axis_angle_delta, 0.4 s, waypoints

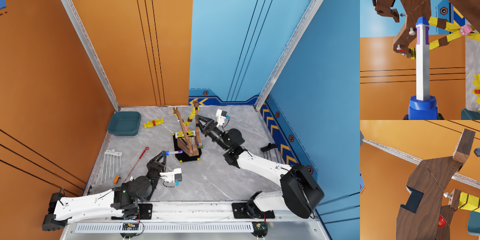R 340 -31 331, 67 70 25, 38 -4 -92, 30. L 182 132 265, 94 -35 -2, -1 3 -100, 22. Camera -129 51 876, 64 1 -76, 0 -100 -1

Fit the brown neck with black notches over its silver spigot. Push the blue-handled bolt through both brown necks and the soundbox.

right position: -0.1 -0.4 0.6; rotation: 0.75 -0.58 -0.32 1.4; gripper: 0.0
left position: 0.0 -0.1 0.4; rotation: -0.95 -0.27 0.15 3.7; gripper: 0.0
